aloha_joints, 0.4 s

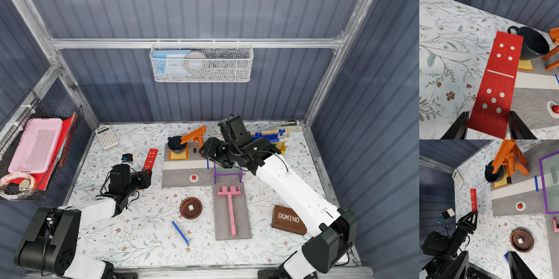R joints 34 90 92 -48 -10 52, 336 -40 296, 47 54 -70, -7 -76 -64, 44. L joints -10 89 33 19 3 -18, 387 226 88, 79 -20 -58, -1 -95 31, 43. Camera -113 -45 925, 63 0 -78, -2 -100 -1
[-0.175, 1.550, 0.575, 0.340, 0.060, -0.317, 0.48, 0.596, 1.576, 1.609, -0.836, -0.178, 0.908, 0.49]

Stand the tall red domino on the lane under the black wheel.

[-0.268, 1.551, 0.609, 0.455, 0.158, -0.373, 0.00, 0.604, 1.593, 1.594, -0.813, -0.172, 0.917, 0.51]
